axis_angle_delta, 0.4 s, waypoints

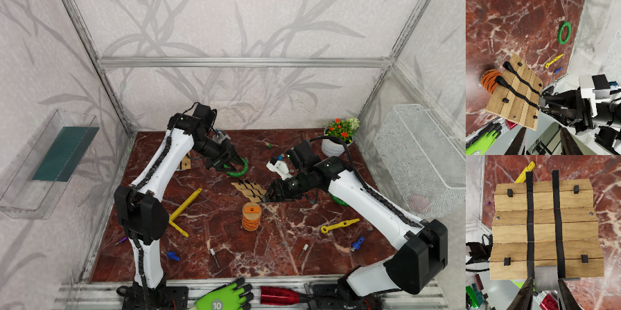R 250 -61 196, 4 61 -79, 31 -76 -57, 23. L 333 42 265, -10 -75 -65, 10 -66 74, 33. Camera -124 66 885, 63 -1 -78, -1 -100 1

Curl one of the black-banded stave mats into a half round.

right position: -0.4 1.4 3.4; rotation: 0.80 -0.25 0.55 7.4; gripper: 0.0
left position: 0.0 -0.1 0.0; rotation: -0.84 0.35 -0.42 0.2; gripper: 3.4
